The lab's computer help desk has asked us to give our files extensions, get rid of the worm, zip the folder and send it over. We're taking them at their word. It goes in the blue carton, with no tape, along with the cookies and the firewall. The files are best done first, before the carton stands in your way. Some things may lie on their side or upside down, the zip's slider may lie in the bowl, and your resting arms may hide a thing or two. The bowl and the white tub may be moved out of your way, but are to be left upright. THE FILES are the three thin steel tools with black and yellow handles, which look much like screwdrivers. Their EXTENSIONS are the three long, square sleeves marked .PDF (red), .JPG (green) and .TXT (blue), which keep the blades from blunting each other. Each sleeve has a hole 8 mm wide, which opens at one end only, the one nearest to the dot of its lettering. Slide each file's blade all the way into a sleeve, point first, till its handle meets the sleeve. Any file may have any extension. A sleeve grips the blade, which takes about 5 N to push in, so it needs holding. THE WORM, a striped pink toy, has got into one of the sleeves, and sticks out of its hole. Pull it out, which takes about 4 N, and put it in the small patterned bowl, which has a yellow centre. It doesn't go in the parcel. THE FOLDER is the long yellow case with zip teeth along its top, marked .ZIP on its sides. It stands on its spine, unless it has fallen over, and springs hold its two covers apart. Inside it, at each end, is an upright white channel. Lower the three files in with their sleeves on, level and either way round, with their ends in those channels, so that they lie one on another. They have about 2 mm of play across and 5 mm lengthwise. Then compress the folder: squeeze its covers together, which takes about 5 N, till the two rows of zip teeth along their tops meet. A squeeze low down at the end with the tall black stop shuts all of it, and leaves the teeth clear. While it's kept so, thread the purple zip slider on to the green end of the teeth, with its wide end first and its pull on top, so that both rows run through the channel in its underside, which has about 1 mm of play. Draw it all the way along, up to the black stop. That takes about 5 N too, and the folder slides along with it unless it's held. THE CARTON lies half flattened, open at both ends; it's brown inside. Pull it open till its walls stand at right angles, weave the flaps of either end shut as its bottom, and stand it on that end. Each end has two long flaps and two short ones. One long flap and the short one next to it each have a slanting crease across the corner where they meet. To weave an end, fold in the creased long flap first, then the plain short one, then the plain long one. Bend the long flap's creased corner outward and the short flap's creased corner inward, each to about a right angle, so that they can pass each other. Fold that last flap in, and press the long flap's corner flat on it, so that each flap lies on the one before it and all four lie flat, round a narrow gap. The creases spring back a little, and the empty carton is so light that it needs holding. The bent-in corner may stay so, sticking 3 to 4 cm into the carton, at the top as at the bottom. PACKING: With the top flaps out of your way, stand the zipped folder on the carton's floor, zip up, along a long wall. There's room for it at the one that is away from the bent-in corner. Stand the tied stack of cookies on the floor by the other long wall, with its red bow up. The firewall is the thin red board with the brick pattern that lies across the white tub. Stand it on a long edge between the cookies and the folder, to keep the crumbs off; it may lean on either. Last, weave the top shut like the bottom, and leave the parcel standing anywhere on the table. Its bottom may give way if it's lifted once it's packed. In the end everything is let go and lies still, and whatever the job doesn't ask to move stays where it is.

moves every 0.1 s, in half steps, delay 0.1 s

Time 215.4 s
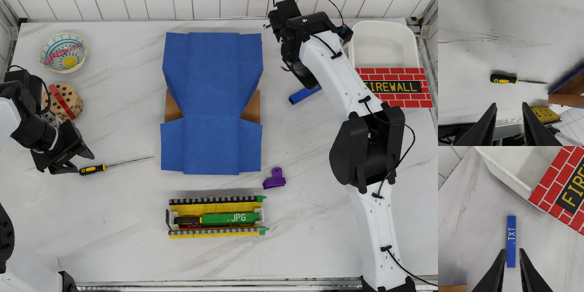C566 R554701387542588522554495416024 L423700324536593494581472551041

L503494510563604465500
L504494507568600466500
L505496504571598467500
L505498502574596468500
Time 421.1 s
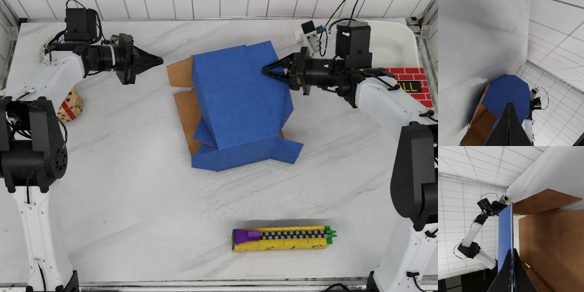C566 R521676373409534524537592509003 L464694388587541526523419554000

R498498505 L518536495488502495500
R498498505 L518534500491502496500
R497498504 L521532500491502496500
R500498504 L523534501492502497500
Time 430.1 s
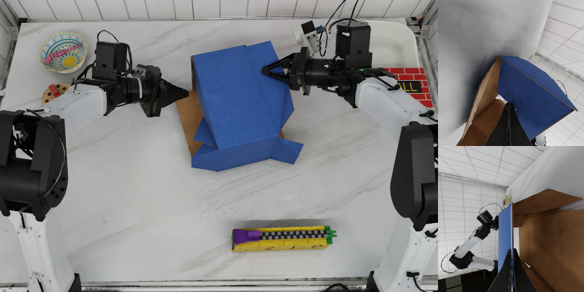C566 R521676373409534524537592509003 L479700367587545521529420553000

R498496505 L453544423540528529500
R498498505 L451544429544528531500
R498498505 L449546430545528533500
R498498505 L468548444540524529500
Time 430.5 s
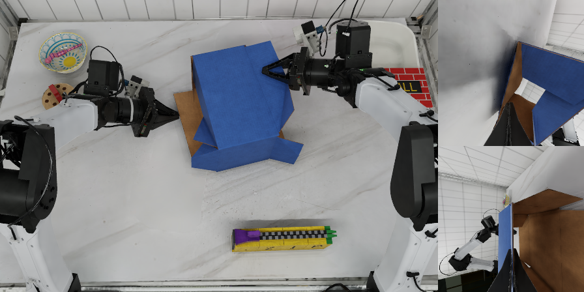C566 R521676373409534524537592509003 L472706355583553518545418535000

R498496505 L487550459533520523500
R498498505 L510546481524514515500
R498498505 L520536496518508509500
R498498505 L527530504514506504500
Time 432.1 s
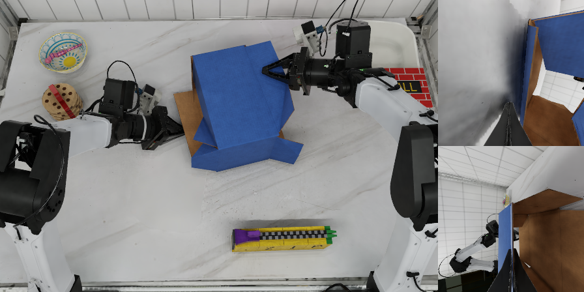C566 R521676373409534524537592509003 L476716352579559519557419515000

R498498505 L500522496
R498498505 L500522496
R498498505 L500522496
R498496505 L500522496
R498498505 L500522496
R498498505 L500520496
R498498505 L500514496
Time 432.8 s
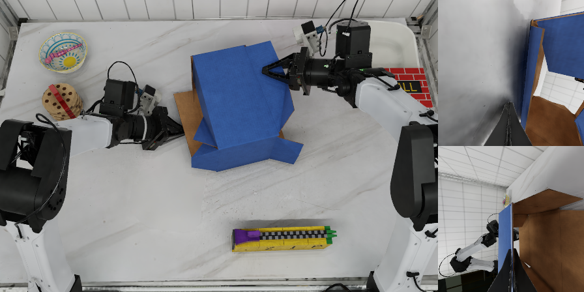C566 R521676373409534524537592509003 L477717352579559519557419515000

R498498505 L499514494
R498498505 L498514492
R498498505 L498514492
R498498505 L498514492
R498498505 L498514492
R498498505 L498514492
R498498505 L498512492
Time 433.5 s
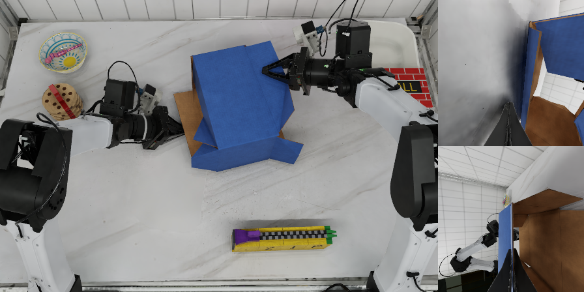C566 R521676373409534524537592509003 L477717353579558520556419514000

R498498505 L497512490
R498498505 L497512490
R498496505 L494504485
R498496505 L494496480
R498496505 L493496479
R498498505 L494496480
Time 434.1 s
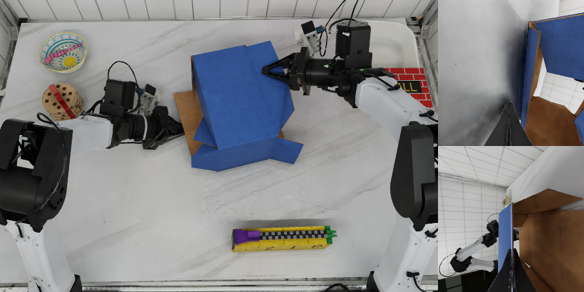C566 R521676373409534524537592509003 L477717353579558520556418514000

R498498505 L498486483495500503500
R498496505 L503476485495500503500
R498498505 L510460485495500503500
R498498505 L518444491
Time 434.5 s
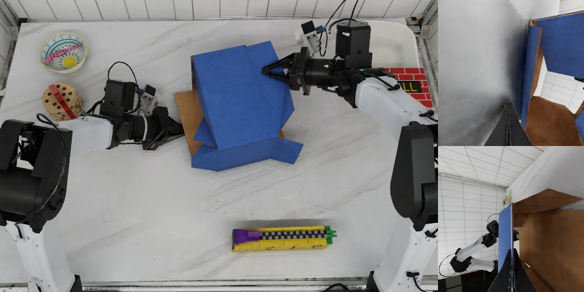C566 R521676373409534524537592509003 L477717352579558520556419514000

R498498505 L528432501
R498496505 L534420514
R498498505 L543420525507498496500
R498496505 L550422526509498495500
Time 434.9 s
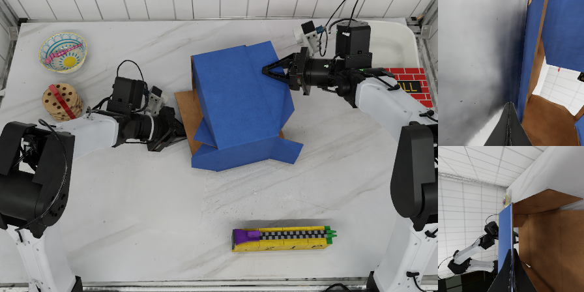C566 R521676373409534524537592509003 L481715350577562516559422519000

R498498505 L550428526511498494500
R498498505 L545436526511498494500
R498496505 L530442523510500493500
R498496505 L527442522513502491500
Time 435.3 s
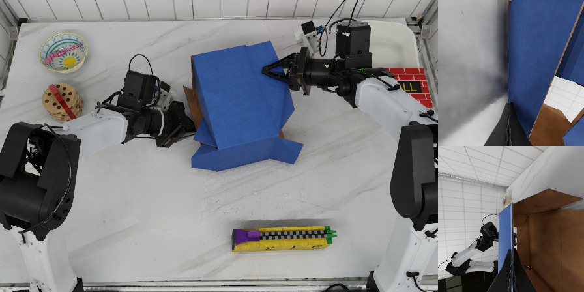C566 R521676373409534524537592509003 L486712351576564516560423521000

R498496505 L511442517515504490500
R498496505 L495442512517504489500
R498496505 L487442509517504489500
R497496504 L478442505517506489500
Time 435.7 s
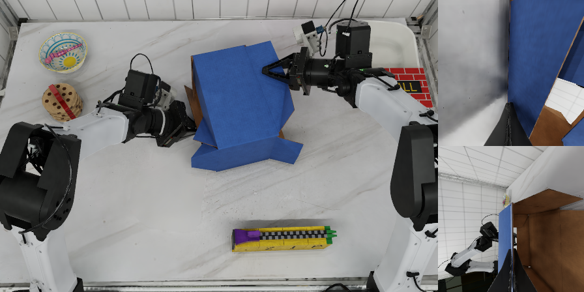C566 R521676373409534524537592509003 L486712351575564516561424522000

R498496505 L465442498515506490500
R498496505 L453444497515504490500
R498496505 L440448477517506489500
R498496505 L432452461519508488500
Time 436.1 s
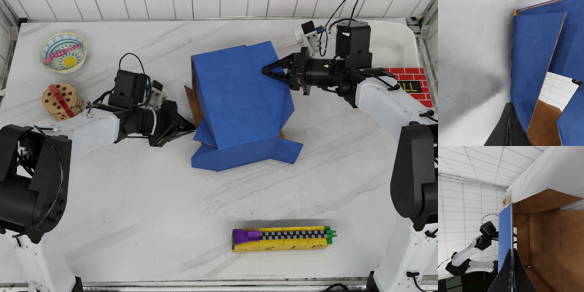C566 R521676373409534524537592509003 L482711351576563517560423521000

R498496505 L448454466519510488500
R497496504 L478452458530514484500
R497496504 L505452441542518480500
R498496505 L517452421549522477500
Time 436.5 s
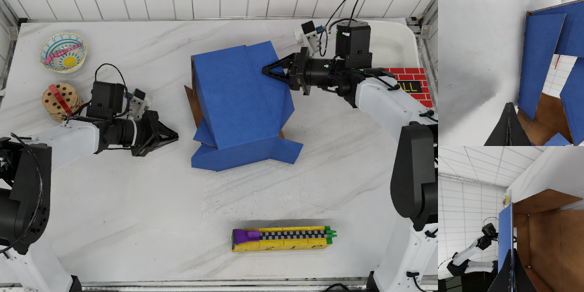C566 R521676373409534524537592509003 L472711345577561519558421519000

R498496505 L523444427558522472500
R498496505 L523436467553518476500
R498496505 L526436468557518475500
R498496505 L525434462561520474500
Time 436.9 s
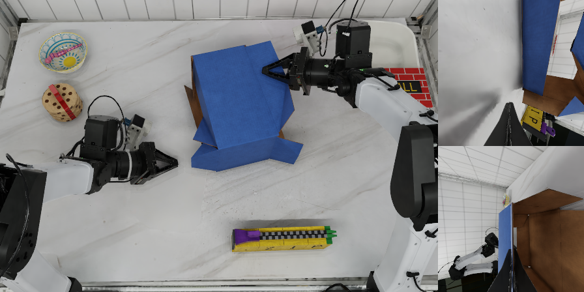C566 R521676373409534524537592509003 L473713329583552521552415504000

R498498505 L520442460551518477500
R498498505 L522440457553518476500
R498496505 L524436456558518474500
R497496504 L525440440560520473500
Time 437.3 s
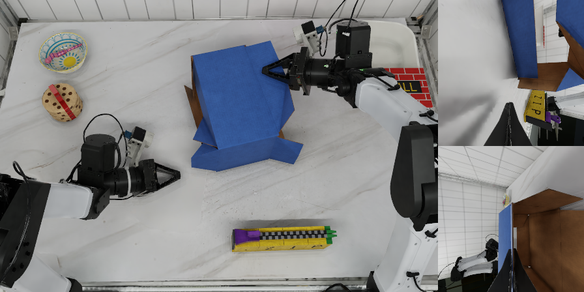C566 R521676373409534524537592509003 L474713321587542524546412487000

R498496505 L525438440560520473500
R498496505 L541438471551516477500
R498498505 L552442495542512480500
R498496505 L552448509531508486500
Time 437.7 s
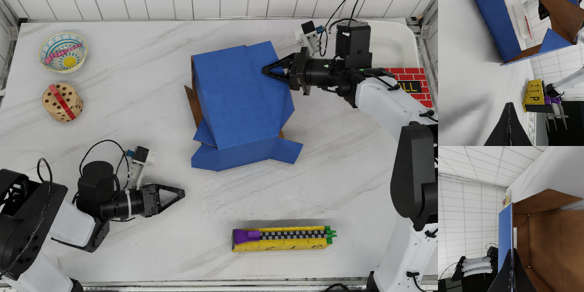C566 R521676373409534524537592509003 L477712312592532523538412470000

R498496505 L533456519526500489500
R498496505 L526460527522496491500
R498496505 L524466528518496491500
R498498505 L524472524514498493500
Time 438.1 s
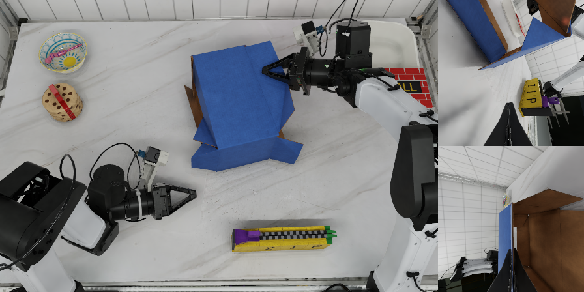C566 R521676373409534524537592509003 L485710311594527522533414462000

R498498505 L523472522514498493500
R497496504 L520472521512498493500
R500496504 L521474518512498493500
R498496505 L521474518512498493500
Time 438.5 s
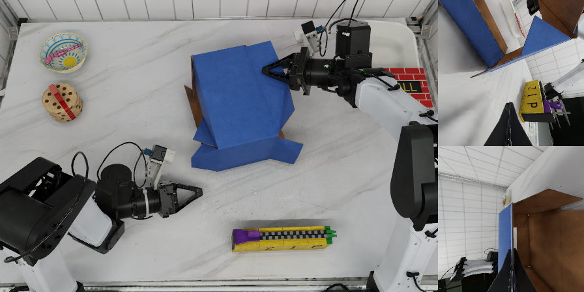C566 R521676373409534524537592509003 L488710313594526522533414461000

R498496505 L517476518512498493500
R498498505 L511474517512498493500
R497498504 L507470517512498493500
R498496505 L505470513512500493500
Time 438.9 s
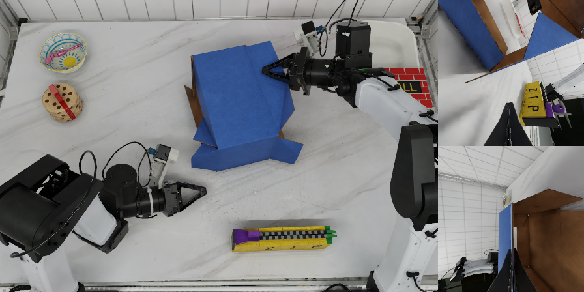C566 R521676373409534524537592509003 L489711313594526523533414461000

R498496505 L507470512512500493500
R498496505 L506470511512500493500
R497496504 L506470511512500493500
R497498504 L506470511512502493500
R498498505 L506470511512502493500
R498498505 L506470511512502493500
R500496504 L506470511512502493500
R498496505 L506470511512502493500
R498498505 L505472509511502494500
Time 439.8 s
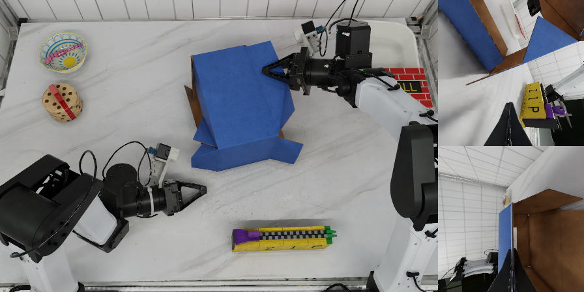C566 R521676373409534524537592509003 L490711314594526523533414461000

R498496505 L503476505509502495500
R498496505 L501480502507502496500
R498496505 L500486500505502497500
R498496505 L502486499505502497500
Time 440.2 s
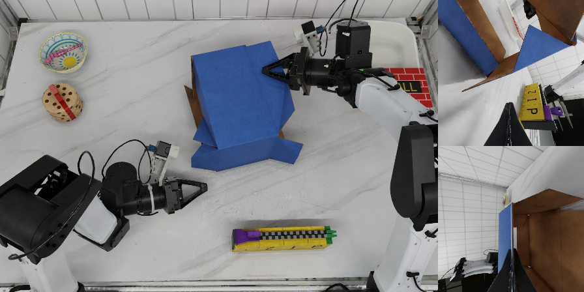C566 R521676373409534524537592509003 L490709315594524524532415459000

R498496505 L502486499505502497500
R498496505 L502486499505502497500
R500496504 L500486500505502497500
R498498505 L500486500
R498496505 L502488499
R498496505 L502492499
R497498504 L502492499
R498496505 L500492500
R497496504 L501494497
R498498505 L502492499
R498498505 L502492499
R500496504 L500494500
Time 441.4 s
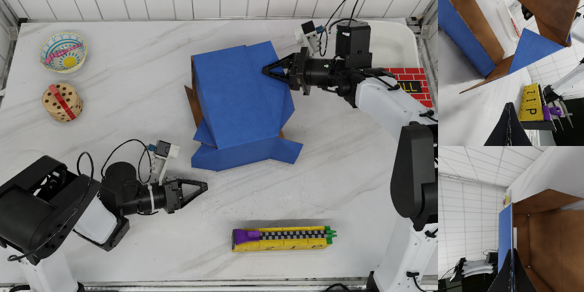C566 R521676373409534524537592509002 L490708315594523524532415458000

R498496505 L500494500
R498496505 L500494500
R500498504 L501494497
R498498505 L501494497
R498496505 L503490496
R497498504 L504486498
R498496505 L497486508
R498498505 L494490519
R500496504 L487498532
R498498505 L478502543
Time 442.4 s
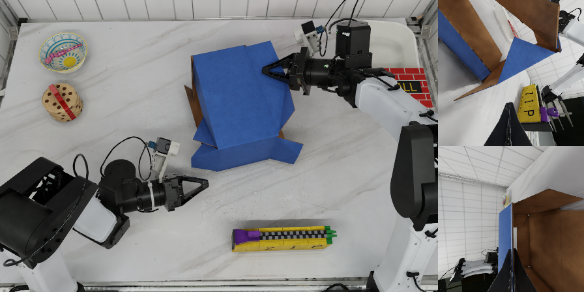C566 R521676373409534524537592509002 L491706317595521524530415456000

R497498504 L476504549
R498496505 L479510545
R498496505 L488514542495504503500
R498498505 L495520541493504504500
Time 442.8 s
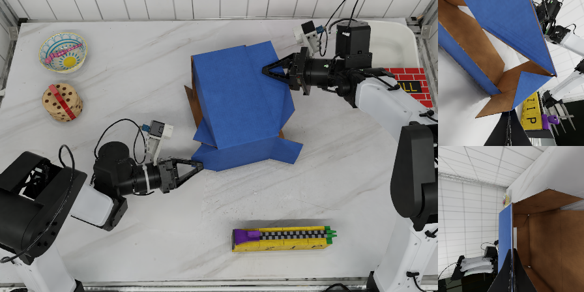C566 R521676373409534524537592509002 L488703326595519526530416454000

R498498505 L505524545491502505500
R498498505 L512522548492500506500
R497496504 L524522546494498506500
R499498503 L532520544496496505500
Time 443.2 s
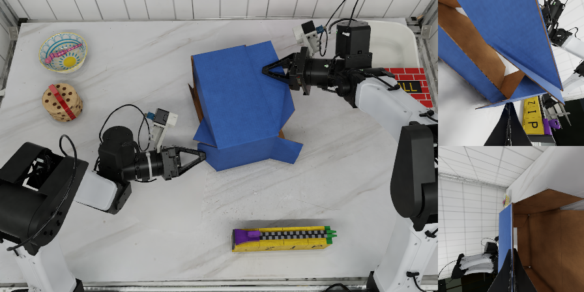C566 R521676373409534524537592509002 L490704332596519522527415455000

R499498503 L532520535496494505500
R499496503 L531518529496494505500
R499498503 L517518520494492506500
R496498502 L512518519494492506500
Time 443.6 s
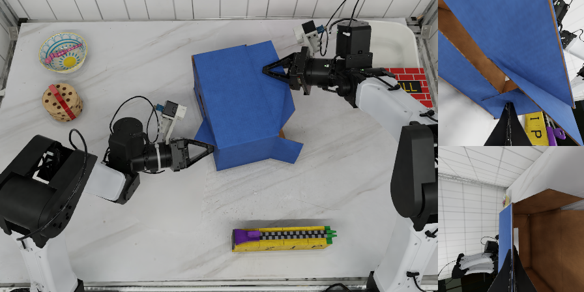C566 R521676374409534525537592509003 L494704336596519521527416454000

R494498501 L494518510494492506500
R493498499 L480518506496492505500
R493498499 L470518502496494505500
R493498499 L464518496496494505500
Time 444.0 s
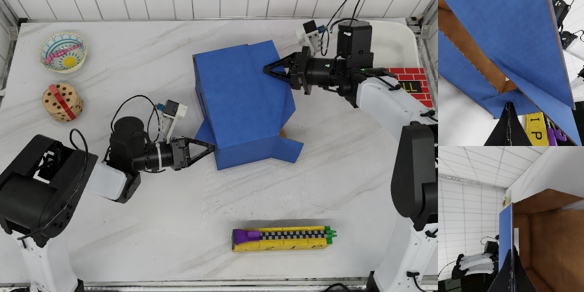C566 R522676374410534525538592509002 L494704337596520521527415454000

R493498499 L460508494496496505500
R493496499 L464496487
R493498499 L454470481
R493498499 L440454475
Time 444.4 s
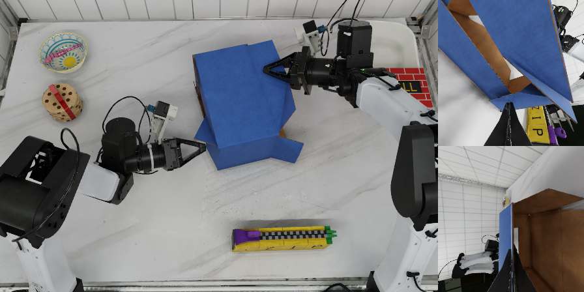C566 R522676374410534525538592509002 L489704337595522524531415457000

R494498501 L428446470
R493498499 L425448465495504503500
R493498499 L436464461490506503500
R494498501 L447478460488506502500
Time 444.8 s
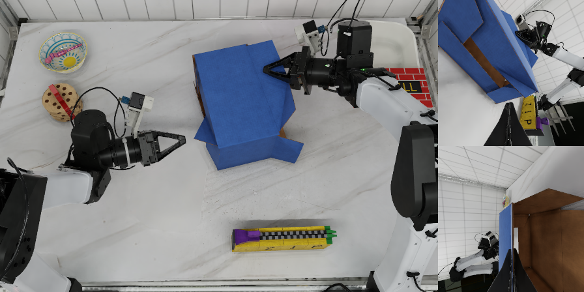C566 R522676374410534525537592509002 L477692336594520528531417453000

R493498499 L471494466491508505500
R493498499 L487496475498510505500
R494498501 L514494488514512509500
R493498499 L531488506528512510500
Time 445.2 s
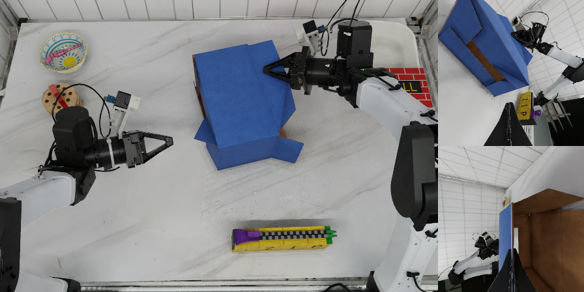C566 R522676374410534525537592509002 L473689333594522526532418452000

R493498499 L546480519541512513500
R494498501 L552482525543510513500
R493498499 L538494525533506512500
R493498499 L527500526529502512500
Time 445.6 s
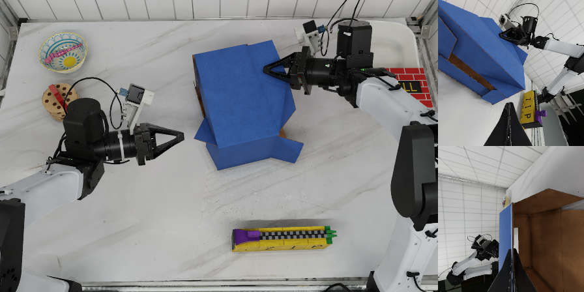C566 R522676374410534525537592509002 L479685335595521523531428438000

R493498499 L525502525526500511500
R494498501 L526500523525502509500
R494498501 L522502520523502508500
R494498501 L517504520520500508500
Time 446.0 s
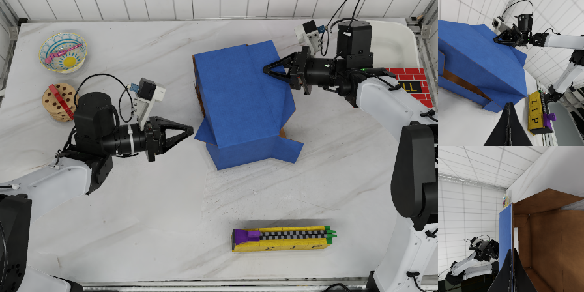C566 R522676374409534525537592509002 L483683339595522523532439427000

R494498501 L511504517514498506500
R494498501 L512504514512500505500
R493498499 L513502516513500507500
R494498501 L516502517514500506500
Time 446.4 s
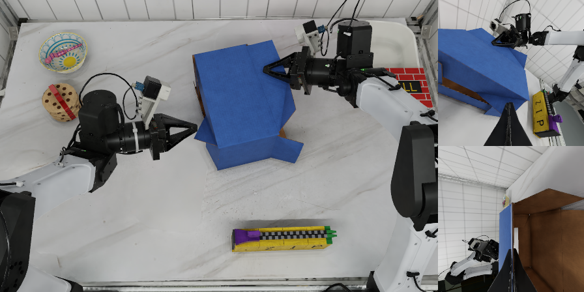C566 R522676374409534525537592509002 L485683340595522524532445423000

R493498499 L515504515512500505500
R494498501 L510510511507500505500
R493498499 L506510511505500504500
R494498501 L503508510
